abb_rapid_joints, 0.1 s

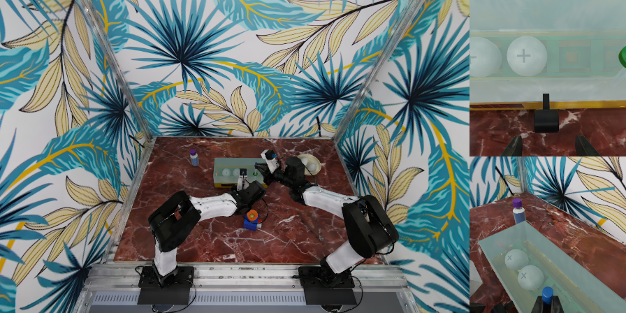R joints 24 93 47 28 -23 -8, 403 -56 179, 64 72 -29, 74 -67 -1, 7. L joints -53 107 64 -11 -38 -40, 346 12 82, 76 -1 -65, -1 -100 0, 43. Camera -106 55 889, 62 -1 -78, 0 -100 1
T_ROB_R: MoveAbsJ [23.9,92.6,47.5,27.8,-23.1,-7.6], vmax, fine, tool0;
T_ROB_R: g_MoveTo 7.0;
T_ROB_L: MoveAbsJ [-53.0,106.6,64.2,-11.0,-37.8,-40.1], vmax, fine, tool0;
T_ROB_L: g_MoveTo 43.5;

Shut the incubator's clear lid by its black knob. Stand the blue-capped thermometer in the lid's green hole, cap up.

T_ROB_R: MoveAbsJ [23.4,93.8,45.2,33.1,-23.8,-6.7], vmax, fine, tool0;
T_ROB_R: g_MoveTo 0.0;
